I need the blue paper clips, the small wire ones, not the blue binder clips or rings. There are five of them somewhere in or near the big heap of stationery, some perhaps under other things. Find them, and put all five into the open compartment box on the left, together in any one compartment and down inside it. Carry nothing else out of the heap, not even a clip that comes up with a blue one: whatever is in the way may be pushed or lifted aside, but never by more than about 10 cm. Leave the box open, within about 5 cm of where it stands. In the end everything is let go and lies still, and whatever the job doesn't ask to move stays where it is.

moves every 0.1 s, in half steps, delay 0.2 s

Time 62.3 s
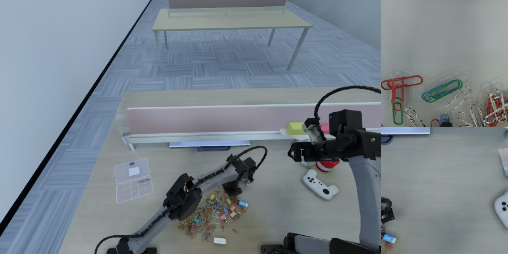C547 R602634341499587548600501500093 L543708332500600498532498405000

L478504534
L481506529
L485506524
L489506515
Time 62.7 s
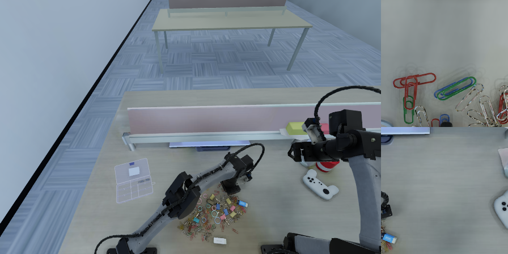C547 R602634341499587548600501500093 L542708334501600497532497405000

L495504506
L498504499
L503506493
L504506491
L509504484
L507504485
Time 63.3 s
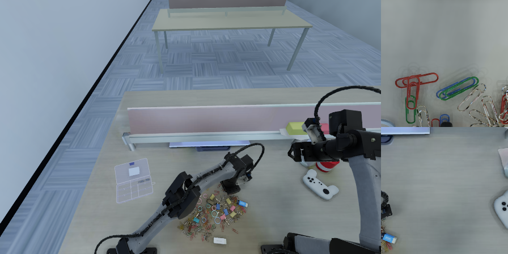C547 R602634341499587548600501500093 L542708334500600498532498405000

L506506487
L505504489
L505506489
L500506496
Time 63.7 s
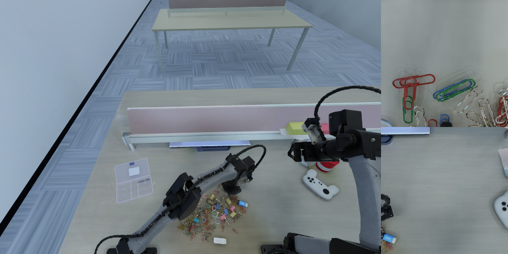C547 R602634341499587548600501500093 L543708334499600500533500405000

L497504501
L501484503502502496500
L505462504503502493500
L508434506508502488500
L512408508511502481500
L514394508512502479500
L515384511512502477500
L509426509509502484500
L505472504502502495500
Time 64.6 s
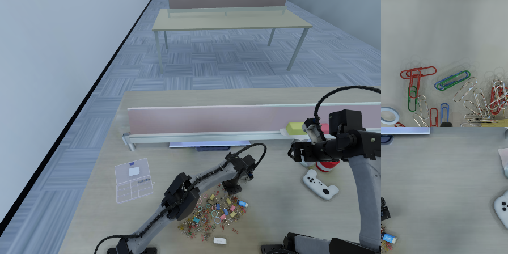C547 R602634341499587548600501500093 L543704334502600502533501405000

L501486503
L501484503
L500484504
L500484504
L500484504
L500484504
L500484504
L500484504
L500484504
L500484504
L501486503
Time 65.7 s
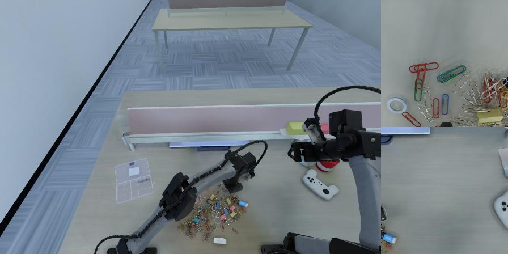C547 R602634341499587548600501500093 L544700334505600503533501405000

L501490503
L502492501
L501492503
L502492501
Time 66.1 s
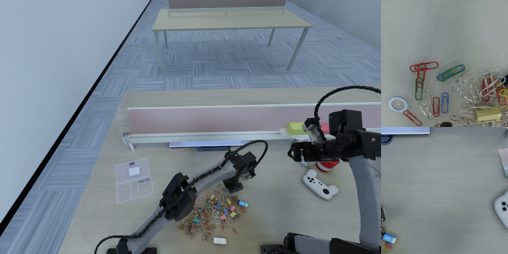C547 R602634341499587548600501500093 L544699334505600503532501405000

L499494502
L502494501
L501494503
L502494501
L501494503
L501494503
L501494503
L502494501
L500494500
L500494500
L495500506
L488506512501500503500
L484512517
L480518520498500504500
L479524517
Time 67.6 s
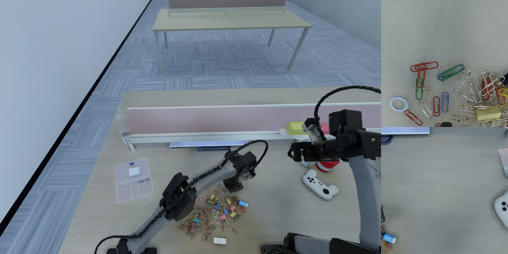C547 R602634341499587548600501500093 L544699335505600503531501405000

L483526514498498505500
L489528506498500505500
L492526503
L492528503498500505500
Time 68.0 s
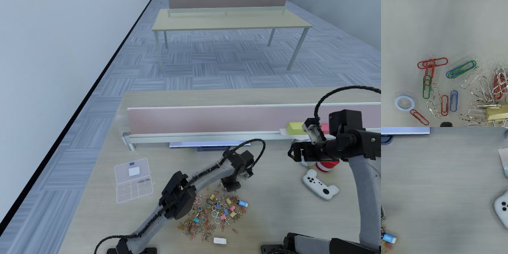C547 R602634341499587548600501500093 L542701336504600502531501405000

L492530503498500505500
L492534503497498507500
L492532503497498507500
L492530503498498505500
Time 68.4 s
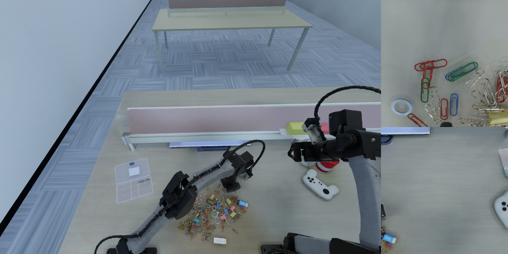C547 R602634341499587548600501500093 L542703336502600501530500405000

L492524503
L494516504
L494516504
L494514504
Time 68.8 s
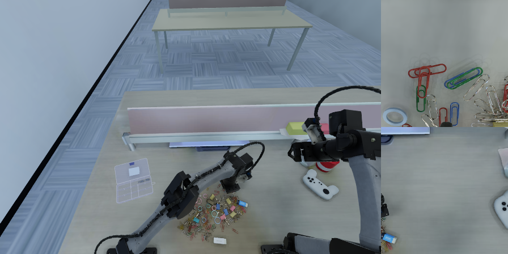C547 R602634341499587548600501500093 L541706336501600500530500405000

L494512504
L492512503
L492512503
L492512503
L494512504
L494510504
L494508504
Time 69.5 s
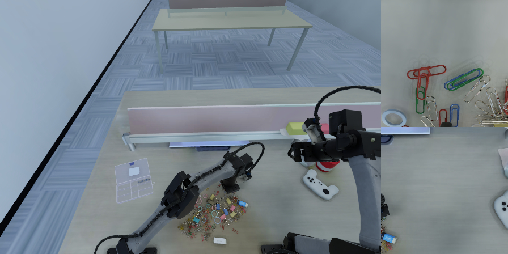C547 R602634341499587548600501500093 L541706336500600500530500405000

L494508504
L494508504
L496506505
L496506505
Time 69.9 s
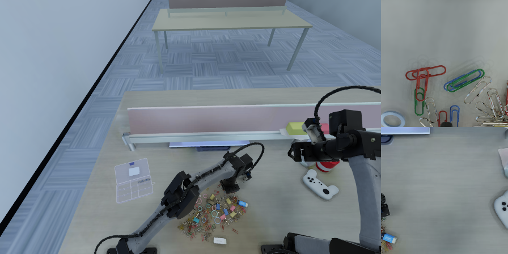C547 R602634341499587548600501500093 L541707336500600500530500405000

L496504505
L496504505
L496504505
L496504505
L496504505
L496504505
L496504505
L496504505
L496504505
L496504505
L497504503
L497504503
L497504503
L497502503
L497502503
L497502503
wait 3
L497502503
L496502505
L496500505
L497500503
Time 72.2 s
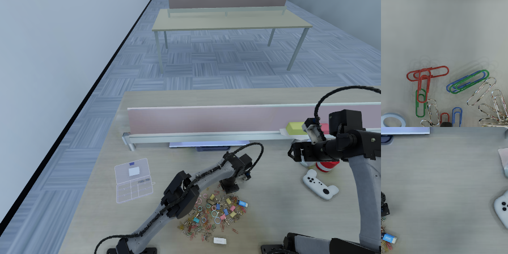C547 R602634341499587548600501500093 L541708336500600499531499405000

hold
hold
hold
hold
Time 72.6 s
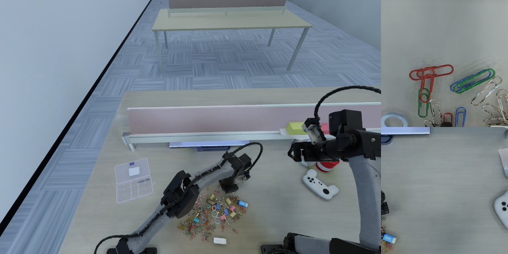C547 R602634341499587548600501500093 L540708336500600499531499405000

L502496501
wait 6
L500500500499500502500
L499504502
L500506500
L496514498497500503500
L496514498
L496514498
